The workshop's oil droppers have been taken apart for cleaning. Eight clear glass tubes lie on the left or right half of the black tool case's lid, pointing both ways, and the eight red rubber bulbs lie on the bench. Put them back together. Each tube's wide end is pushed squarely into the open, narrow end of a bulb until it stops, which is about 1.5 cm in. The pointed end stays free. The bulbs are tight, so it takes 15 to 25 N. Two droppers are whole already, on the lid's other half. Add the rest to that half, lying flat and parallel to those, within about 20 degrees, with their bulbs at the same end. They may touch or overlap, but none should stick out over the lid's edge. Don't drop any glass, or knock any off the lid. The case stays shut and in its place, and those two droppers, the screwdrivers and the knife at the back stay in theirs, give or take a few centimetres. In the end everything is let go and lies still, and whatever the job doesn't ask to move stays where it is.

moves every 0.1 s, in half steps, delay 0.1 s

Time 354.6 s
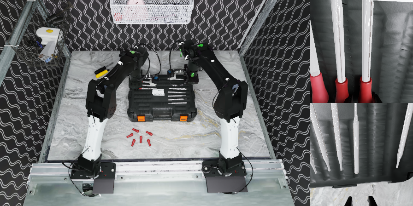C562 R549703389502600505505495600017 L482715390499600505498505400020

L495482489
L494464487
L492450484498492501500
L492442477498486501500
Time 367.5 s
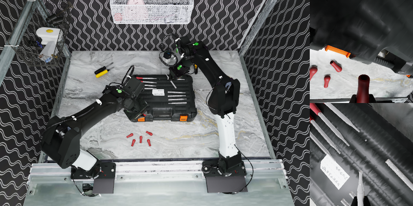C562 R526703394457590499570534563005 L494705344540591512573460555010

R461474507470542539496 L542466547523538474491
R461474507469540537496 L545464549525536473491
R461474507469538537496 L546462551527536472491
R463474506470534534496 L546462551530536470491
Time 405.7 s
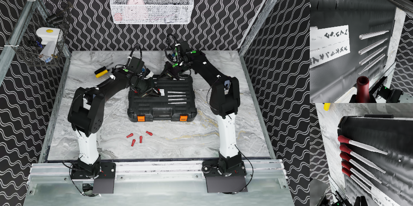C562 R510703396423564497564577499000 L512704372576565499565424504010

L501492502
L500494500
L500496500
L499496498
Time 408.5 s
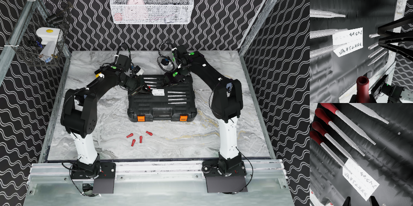C562 R517707385446584494571549551020 L500701374577564502564423502010

R536480468530456470500 L498512490
R537480470528454471500 L498510490
R538482469526454470500 L498508492
R538482469524454471500 L498506496
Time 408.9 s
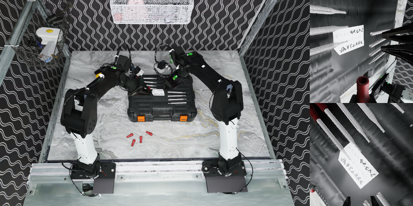C562 R519707382456590495564535568020 L500701373577564501564423502010

R540482468522452472500 L499504498
R539480466520452471500
R539480466520452471500
R541482465517452470500
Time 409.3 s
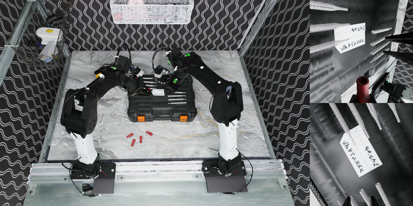C562 R523708378470595496548519586020 L500702372577564500564423502010

R543480464515450471500
R545480464513450472500
R544482462512450470500
R544482462509454472500
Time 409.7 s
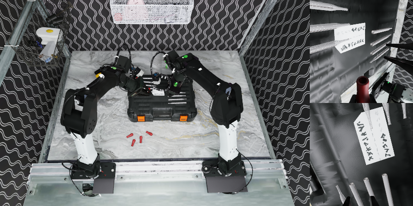C562 R525708375481598496531509595020 L500702372577564500564423502010

R541480465508460474500
R539480471506466480500
R536480474505474482500
R533478476504478485500
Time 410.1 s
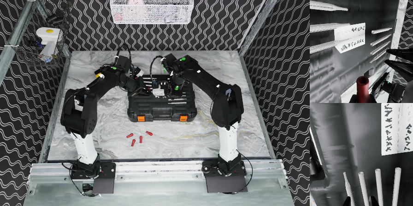C562 R529708371493600497510503599020 L500702372577564500564423502010

R532478474502480486500
R531480472502480486500
R530480475500482487500
R526478479502486490500
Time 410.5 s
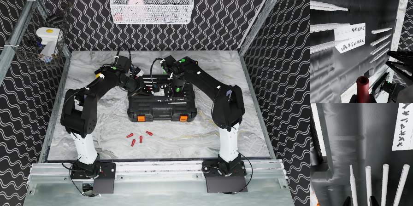C562 R531708369498600498501502600020 L500702372577564500564423502010

R522478485501492493500
R520478486502496495500
R518478487500496496500
R518478487
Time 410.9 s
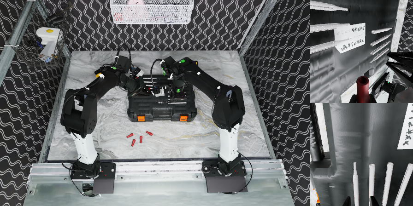C562 R532708368500600498498502600020 L500702372577564500564423502010

R516480488
R512488492
R507496497
R504504498
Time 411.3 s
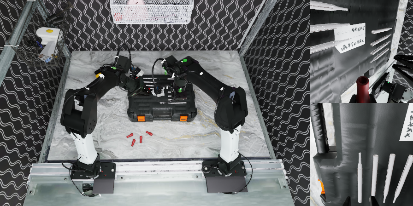C562 R533705367501600499496501600020 L500702372577564500564423502010

R502504499
R501504502
R501504502
R501504502
R501504502
R498504501
R498504501
R498504501
hold
R498514501
R497526499
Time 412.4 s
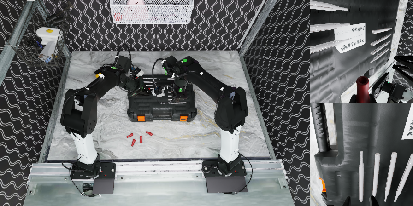C562 R534705366502600498496502600020 L500702372577564500564423502010

R496534502
R494532505
R492526511
R492526511
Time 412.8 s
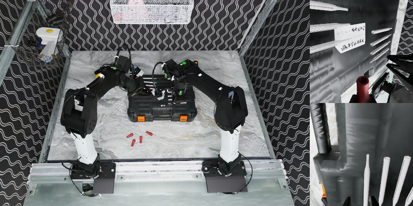C562 R535710365503600496496504600020 L500702372577564500564423502010

R490520511
R492518511
R492516511
R493518510
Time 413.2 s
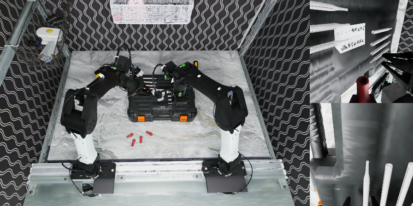C562 R534713365503600497496503600020 L500702372577564500564423502010

R493518510
R493518510
R493516508
R493510508
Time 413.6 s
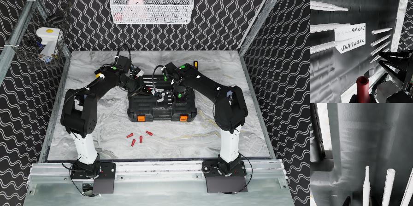C562 R534715365502600497496503600020 L500702372577564500564423502010

R493508508
R494506507
R496506506
R495506504
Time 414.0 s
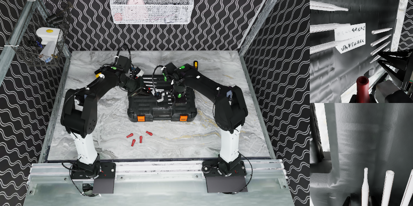C562 R534715365502600498496502600020 L500702372577564500564423502010

R495506504
R497506504
R498506501
R500504500
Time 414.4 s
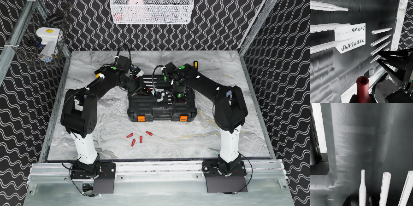C562 R534715366501600499496501600020 L500702372577564500564423502010

R500504500
hold
R500508500
R500512500
R500512500
R499512498
R499512498
R501512497
R501512497
R501512497
R501512497
R501512497
R501512497
R501512497
R501512497
R501512497
R501512497
R501506497499500498493
R501500497499500498493
R501500497497500499491
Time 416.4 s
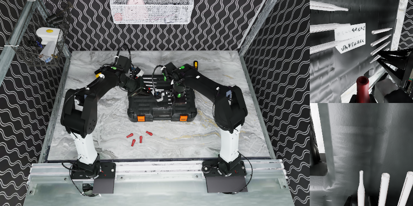C562 R534716366501600499496501600016 L500702372577564500564423502010

R501500497497500499494
hold
hold
hold
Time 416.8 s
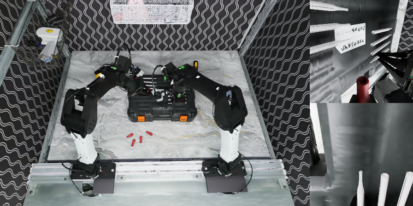C562 R533716366501600499496501600007 L500702372577564500564423502010

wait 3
R500500496497500499493
R500502496500500500493
R500502496500500500495
R500502496
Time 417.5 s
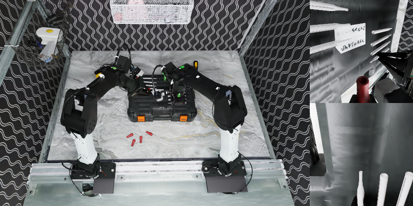C562 R533716367502600499496501600005 L500702372577564500564423502010

R500502496
R500484496 L502498499
R500468496
R501448497499504503496 L505496497
R498430501500508504496 L511496495
R489426514501520513496 L514496491
R489432519500532520496 L517496490
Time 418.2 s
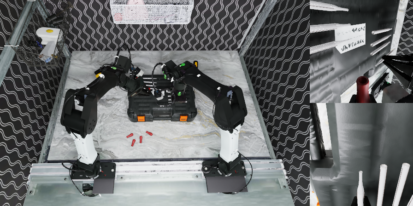C562 R533711366501600497498503600005 L500702373577564500564423503010

R485448525498540523496 L522498485
R486458531497546526496 L523498483
R479464536496548529496 L523498483
R475468536496550529496 L524494484
